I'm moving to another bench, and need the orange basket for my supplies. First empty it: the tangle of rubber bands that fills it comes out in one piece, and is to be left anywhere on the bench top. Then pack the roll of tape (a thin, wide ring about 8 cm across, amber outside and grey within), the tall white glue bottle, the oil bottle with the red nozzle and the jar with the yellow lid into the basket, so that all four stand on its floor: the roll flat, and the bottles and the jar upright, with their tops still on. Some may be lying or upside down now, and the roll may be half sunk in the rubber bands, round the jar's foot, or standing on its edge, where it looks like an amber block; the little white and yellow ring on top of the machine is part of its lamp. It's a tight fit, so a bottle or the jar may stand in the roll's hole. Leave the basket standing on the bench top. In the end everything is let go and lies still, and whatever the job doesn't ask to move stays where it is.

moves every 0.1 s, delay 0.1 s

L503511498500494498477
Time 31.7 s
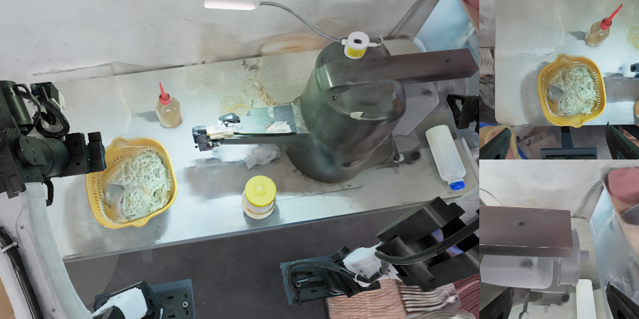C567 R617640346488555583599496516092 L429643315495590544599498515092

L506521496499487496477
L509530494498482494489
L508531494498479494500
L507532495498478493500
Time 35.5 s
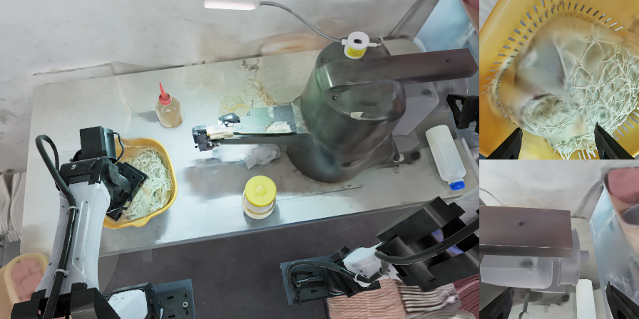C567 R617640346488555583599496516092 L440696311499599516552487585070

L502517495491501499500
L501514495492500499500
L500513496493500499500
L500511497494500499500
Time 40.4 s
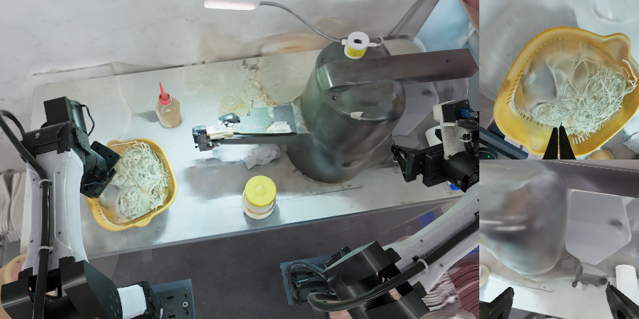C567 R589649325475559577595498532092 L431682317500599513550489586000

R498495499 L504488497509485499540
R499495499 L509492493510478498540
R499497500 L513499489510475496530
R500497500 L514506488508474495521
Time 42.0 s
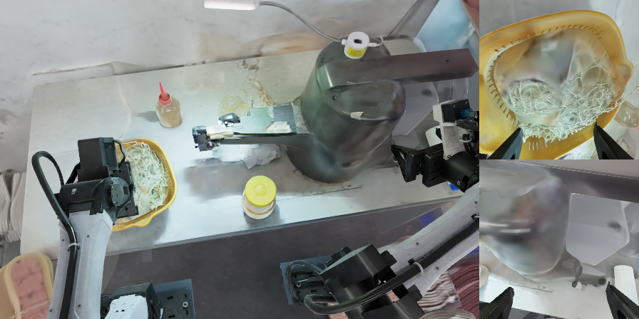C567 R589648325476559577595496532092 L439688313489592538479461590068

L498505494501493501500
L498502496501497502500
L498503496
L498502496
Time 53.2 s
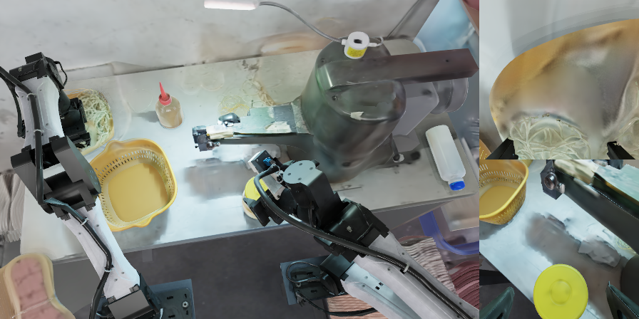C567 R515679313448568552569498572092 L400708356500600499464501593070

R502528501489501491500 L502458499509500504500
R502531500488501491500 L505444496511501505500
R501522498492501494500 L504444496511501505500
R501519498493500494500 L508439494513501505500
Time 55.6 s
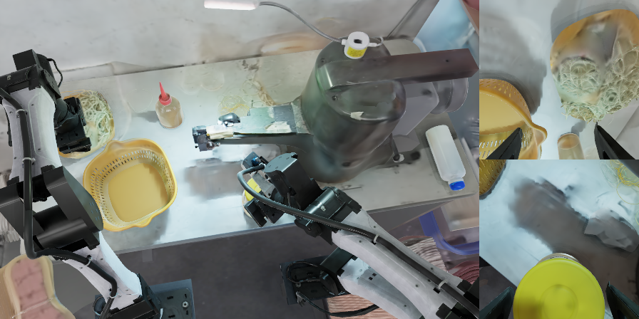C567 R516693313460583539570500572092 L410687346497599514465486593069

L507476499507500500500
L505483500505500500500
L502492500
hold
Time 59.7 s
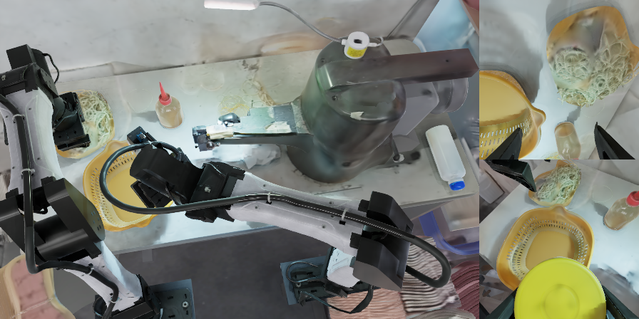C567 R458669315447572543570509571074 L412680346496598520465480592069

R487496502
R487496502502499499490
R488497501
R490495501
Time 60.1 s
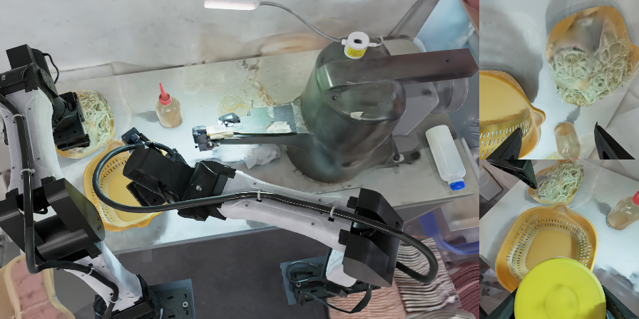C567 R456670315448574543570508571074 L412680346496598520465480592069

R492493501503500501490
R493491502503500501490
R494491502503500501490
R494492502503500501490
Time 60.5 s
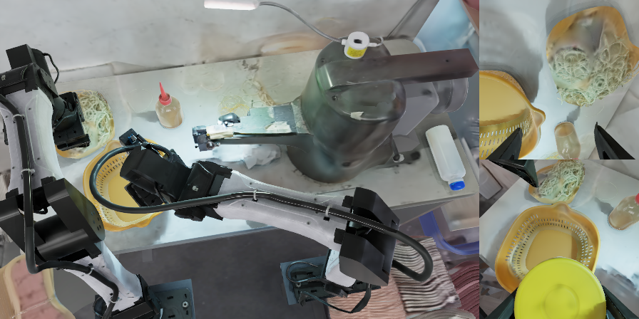C567 R455671315448574542569508572074 L412680346496598520465480592069

R494493502
R495494501
R497496501
R499498501
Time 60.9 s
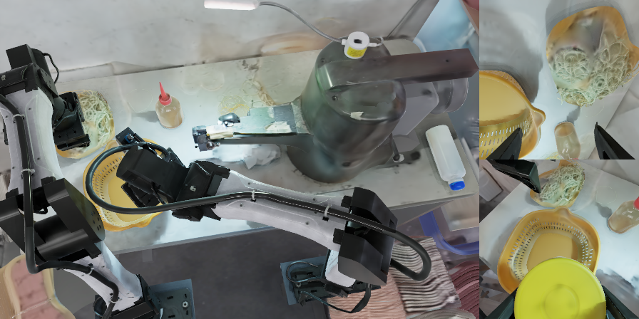C567 R454669316448573544570507572074 L412680346496598520465480592069

hold
hold
hold
R497512500499499497490
R495524499498499494490
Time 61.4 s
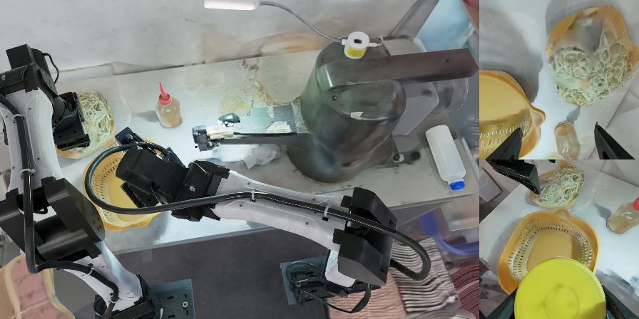C567 R454669316448573544570506571074 L412680346496598520465480592069

R495534499497499492490
R497537499496499491490
R498533500497499493490
R499529500497500494490
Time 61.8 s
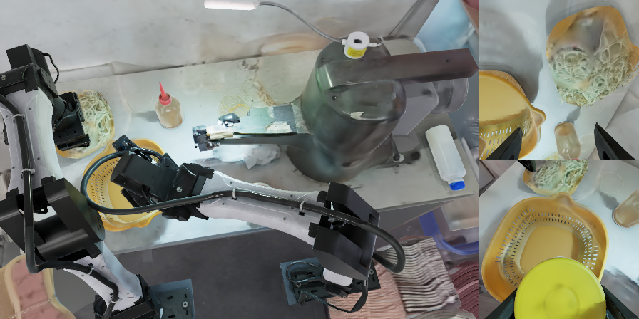C567 R452679316454578542569502572074 L412680346496598520465480592069

R500520500498500496490
R498517500
R497515501
R497516501499500498490
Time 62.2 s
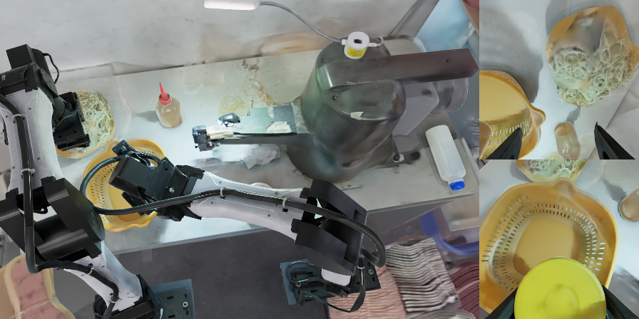C567 R451685316457581541569501572074 L412680346496598520465480592069

R500514500498500497490
R500513499
R499509500
R499509500
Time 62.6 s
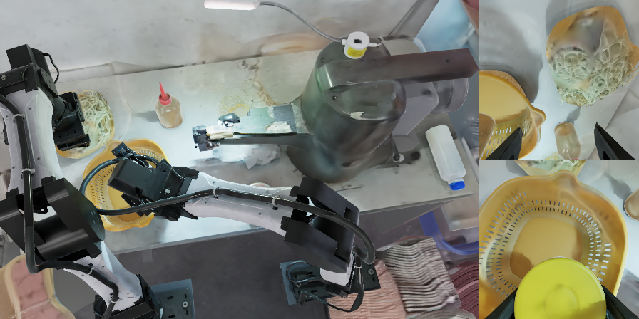C567 R450689316459582540569500572074 L412680346496598520465480592069

R498510500
R498511500
R500511500
R502509499
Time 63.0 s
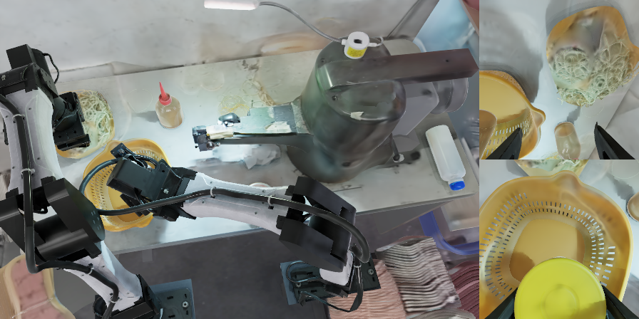C567 R449691317458581540569500572074 L412680346496598520465480592069

R502507499
R503506499
R503506498
R503506498
R503506498
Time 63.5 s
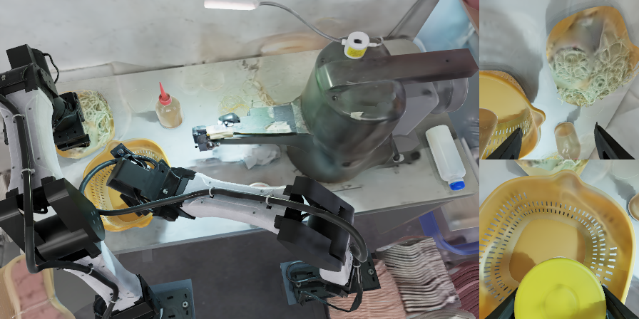C567 R448691317458581540569500572074 L412680346496598520465480592069

R504507498
R503506498
R503506498
R502504499
R502503499
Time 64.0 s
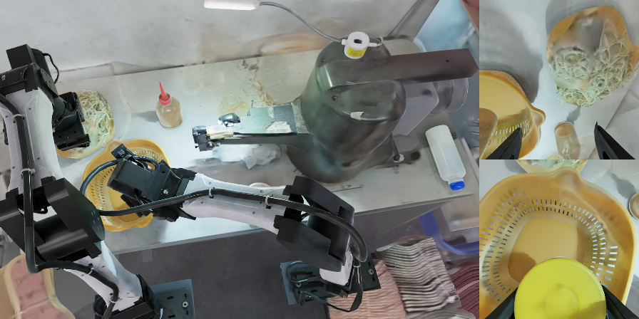C567 R449692317459582540569500572074 L412680346496598520465480592069

R501502499
R501502499
R501502499
R501502499
R501502499
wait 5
R501501500500500499514 L500500500500500500460
R501501500500500499513 L500500500500500500460
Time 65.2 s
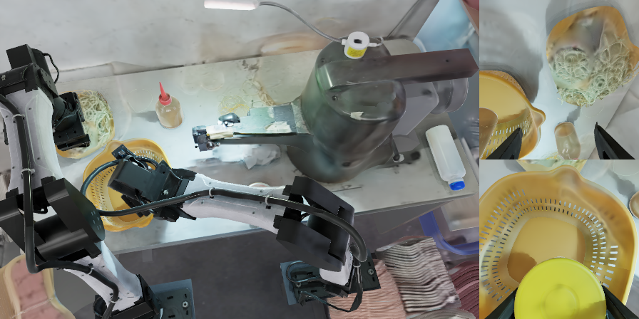C567 R449692317459582540569500572074 L412680346496598520465480592059

R501501500500500499511 L500500500500500500481
R499497501
R498496501
R498496502
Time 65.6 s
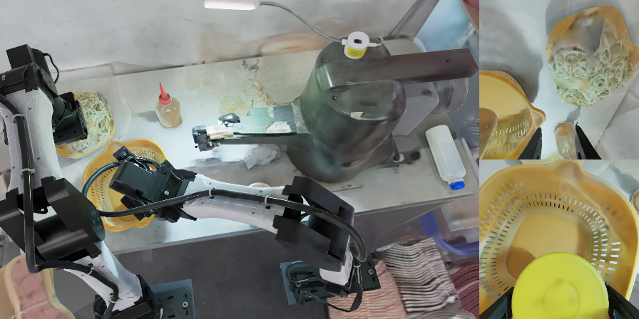C567 R450693316460583539569500572086 L412680346496598520465480592030

R498481502502500504500
R498466502503500508500
R501452502505501511500 L513499494500503501500
R505438501507501514500 L526499488500507501500
R505447501506501512500 L525499488500506501500
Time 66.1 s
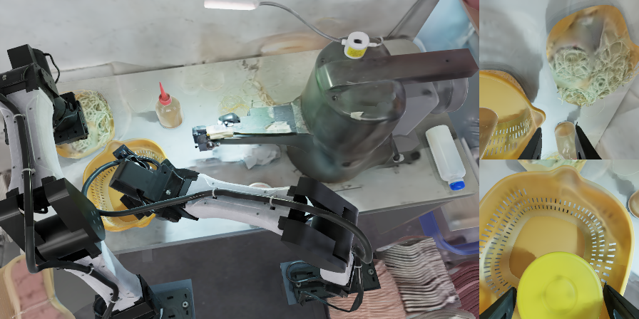C567 R450689316457581540569501572086 L414681345497598519466481592030

R520465502506504509500 L528492485502507502500
R533483503506506505500 L530490483503508503500
R544488503506508504500 L537491478501510503500
R545482505508509506500 L539492478501511504500
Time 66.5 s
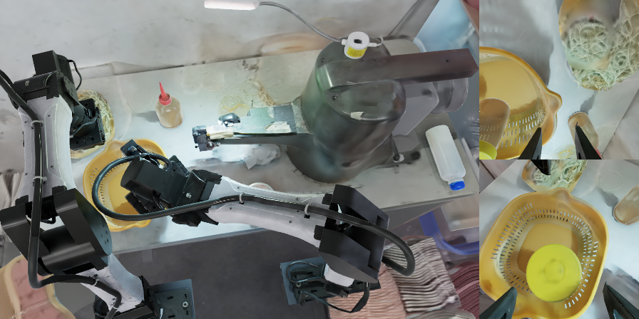C567 R456681315452576544570503572086 L424681342499598519474481595030

R546480508508510506500 L537495477501511505500
R547482509507510506500 L535497477501510505500
R547484509507510505500 L533499477500510505500
R547486508507510505500 L533500477500510505500
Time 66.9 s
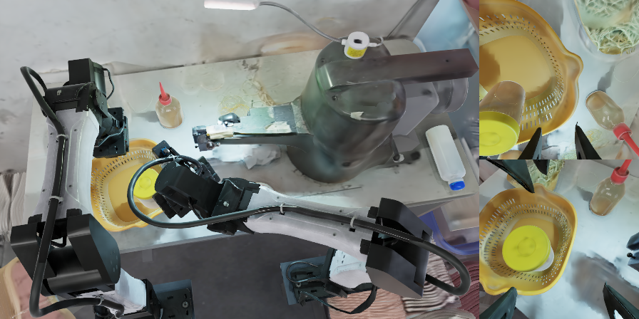C567 R470678315452572551574502567086 L439680337500598519488481598030

R546487506507510505500 L533502476500510504500
R546488505506509504500 L532502476500510504500
R546489505506509504500 L531503477501510504500
R546491504506509503500 L531504477501510504500
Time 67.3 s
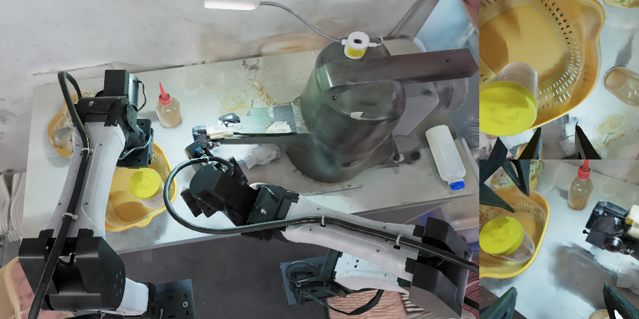C567 R485676316454567557579502561086 L452682331501599517502483599030

R548495502505508501500 L532505477501510504500
R548496502505508501500 L531505477501510504500
R547497501505507501500 L531506477501510504500
R546497500505506500500 L530506477501510504500
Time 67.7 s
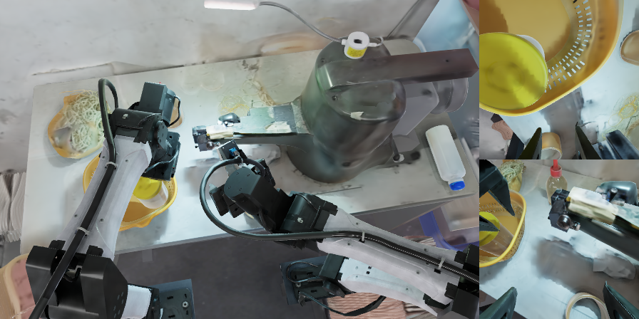C567 R500676317457565563584502555086 L465683325502599516517484597030

R545499499504506499500 L530507478501511503500
R544500498504505499500 L529507479501511503500
R543502497503504500500 L529507479501511503500
R542503495503503499500 L530508480502511503500
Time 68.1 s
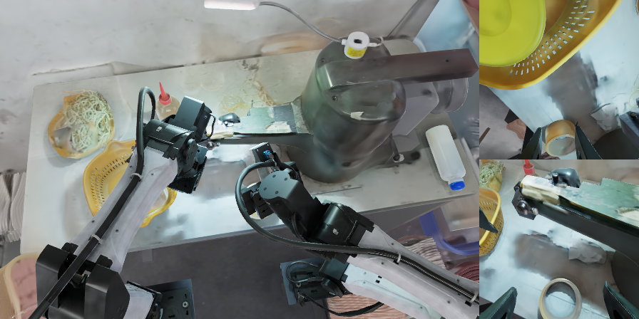C567 R515676317463563569588500548086 L478686319503599514531486594030

R540503494503502499500 L530509481502512502500
R538504493503501498500 L529511481502512502500
R538504493502500498500 L529512482502512503500
R536504492502499498500 L530515482501513503500
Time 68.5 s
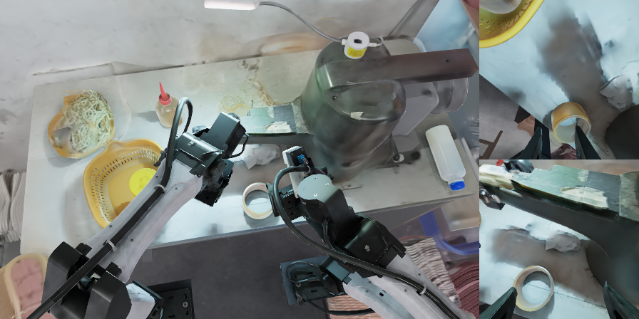C567 R531677316470561573592498540086 L491687313506599515546484587030

R534504491503498497500 L530517484501513504500
R531504490503495496500 L530519485501513504500
R528507491501494496500 L529519486502514504500
R524508492499491496500 L529519487503514504500
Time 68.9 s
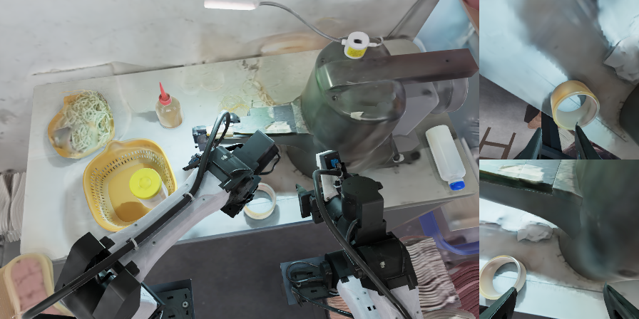C567 R548679315481563575596495529086 L505692309508599515560483578030

R521508493499489497500 L516514491502509504500
R520507495500488498500 L504508496502505503500
R522501498503487497500 L497503501502502502500
R524494501507487495500 L496502502503501502500
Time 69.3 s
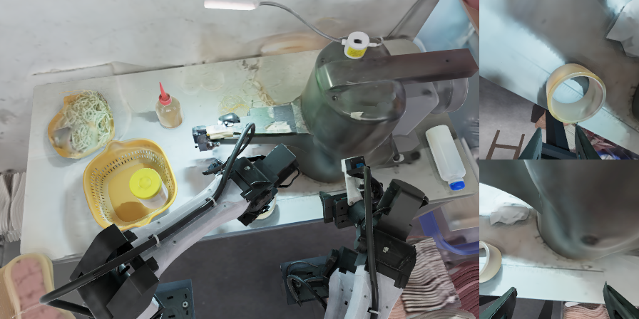C567 R562686311485571569597498523086 L511695305508599514567484573030

R528489504509488493500 L496502502503501502500
R533485506511489490500 L495502502503501502500
R536486506510491489500 L495502500502501502500
R538488506508493489500 L495502499
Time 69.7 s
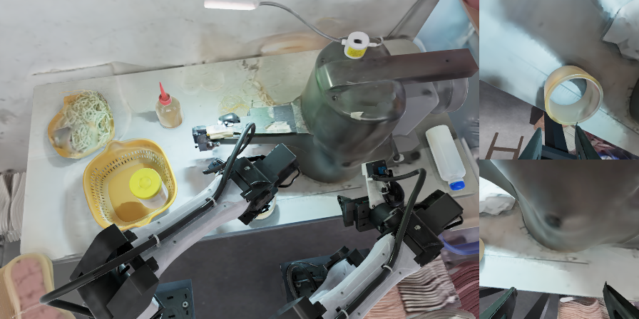C567 R573688310483572568597499525086 L511695306508598516567483572030

R541489507507495489500 L497500499
R544490508506497488500
R545491509505499489500 L500498499
R545491509504500489500 L501497499
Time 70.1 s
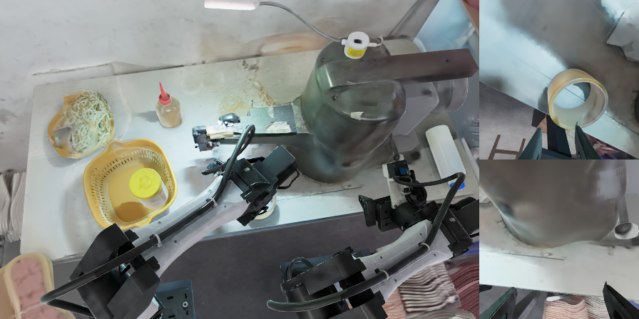C567 R586689311486571569596493526086 L510696306506599516568484572030

R546492509504501490500 L501497499
R546493509503502491500 L500498500
R547493511502503491500
R547493512501504491500
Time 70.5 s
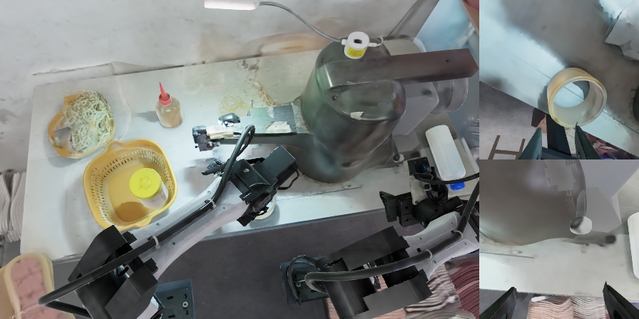C567 R599691315492571570596487525086 L510696306507598516568483572030

R547495513500504491500
R546495514500505492500
R545496517500506493500
R545496518500507494500
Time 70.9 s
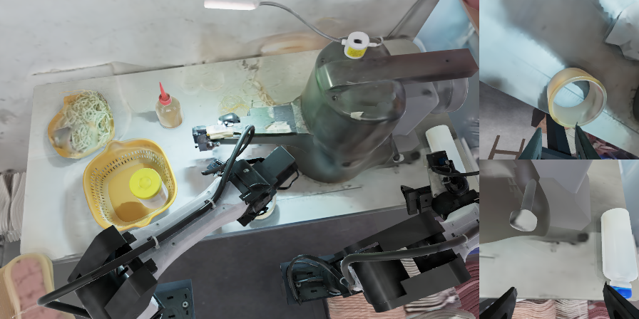C567 R613693319500571570595478522086 L510696306507598517568483572030

R543496520499507494500
R543496520499507494500
R541496519500506494500
R537495517500506494500
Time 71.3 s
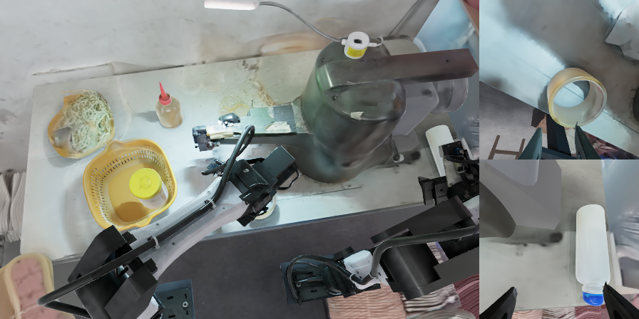C567 R626695325508572569595472517086 L510696306507598517568483572030

R531495515500505495500
R522492511501504496500
R520492510501504496500
R519492510501503496500
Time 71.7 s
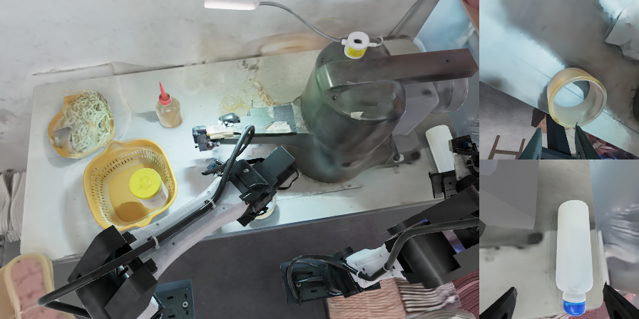C567 R634697328513573568594469514086 L510696306507598517568483572030

R519492511501503496500
R518492510502503496500
R516491510502503496500
R516491510502502496500
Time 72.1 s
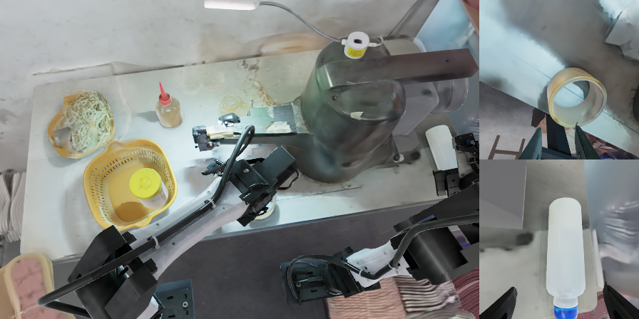C567 R637698330516573567594467512086 L510696306507598517568483572030

R515491510502502497500
R516491509502502496500
R513490508502502497500
R510489507502501497500
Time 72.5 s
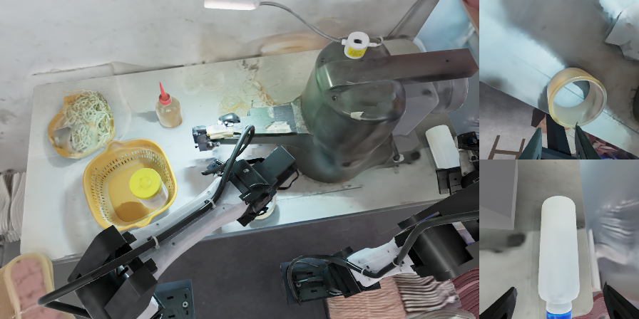C567 R640699331518572567594466511086 L510696306507598517568483572030

R508488507502501497500
R508489507502501497500
R508489507502501497500
R508488506502501498500
R506491505
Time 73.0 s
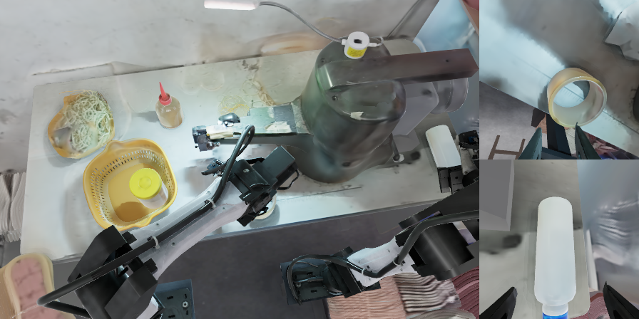C567 R641698332519572567593465511086 L510696306507598517568483572030

R503495503
hold
hold
hold
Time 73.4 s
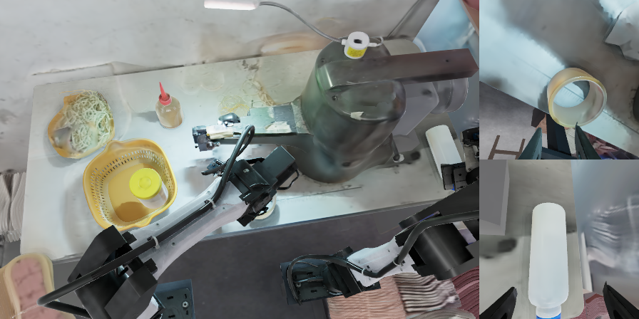C567 R642696333521571567593464509086 L510696306507598517568483572030

hold
L500511499497500503500
L500519498495501505500
L499523498494500506500
L499526498494500507500
L499523498494500507500
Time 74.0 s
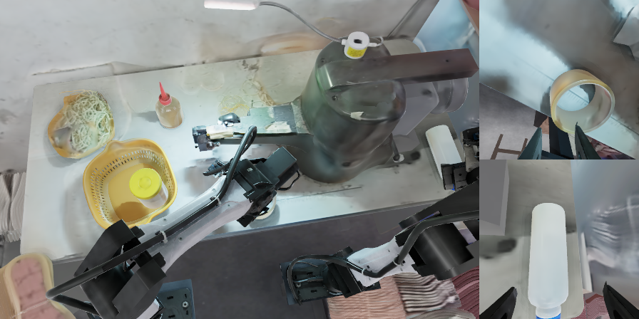C567 R642696333521571567593464509086 L510699306504599513568488572030

L498521498495500506500
L498519499496500505500
L499514499497500504500
L499515499497500504500
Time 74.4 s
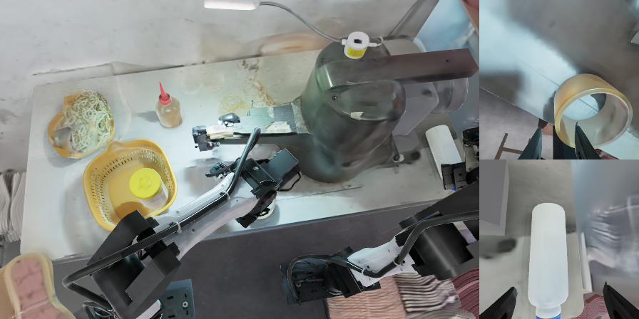C567 R642696333521571567593464509086 L510704305500599510569493572030

L499516499496500504500
L500517500497500504500
L500517500497500504500
L500513500497500503500
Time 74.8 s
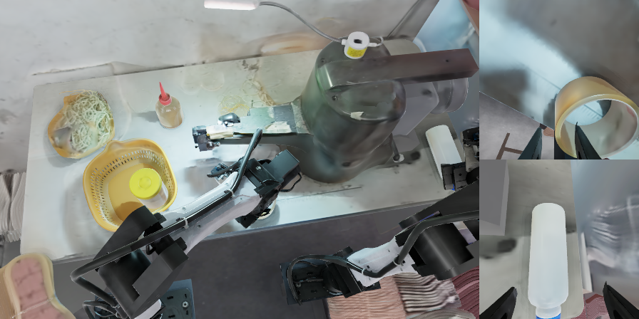C567 R642696333521571567593464509086 L510706305498600508569495572030

L499510500498500503500
L500508500
L500508500
L500508500
L499508500
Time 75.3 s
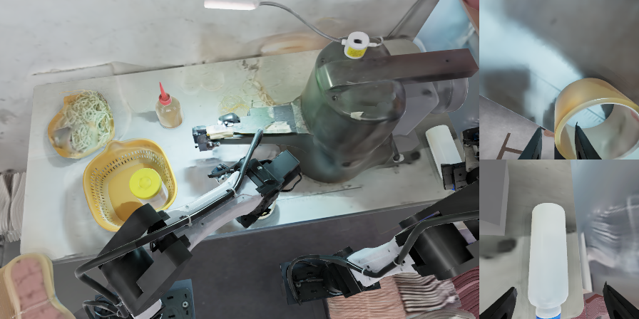C567 R642696333521571567593464509086 L510707305497600508569496573030

L500506500
L500503501
L501501501
hold
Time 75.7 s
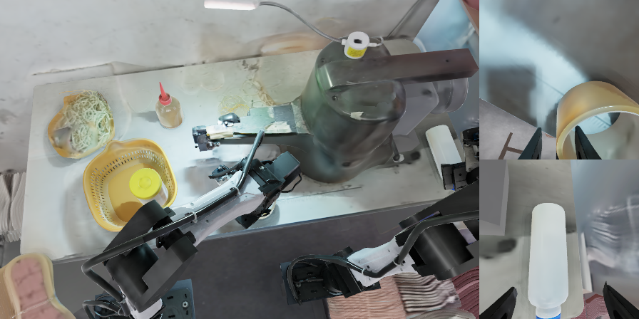C567 R642696333521571567593464509086 L509709305495600506569499573030

hold
hold
L501498501
L501498501
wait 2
L501499501
L501499501500500500469
L501499501500500500469
L500499500500500500491
